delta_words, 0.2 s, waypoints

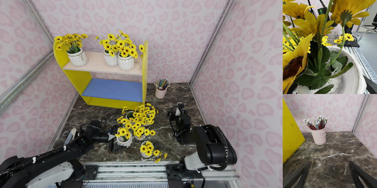R 253 687 421, 1 25 97, 100 1 -1, 94. L -97 654 196, 95 29 4, 5 -3 -100, 90. Camera 799, 0 77 64, 100 0 0

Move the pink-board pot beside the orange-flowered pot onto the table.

R right 0 tipaway 0 open 1 L right 29 down 34 near 27 tipaway 6 cw 11 tipright 5 close 40
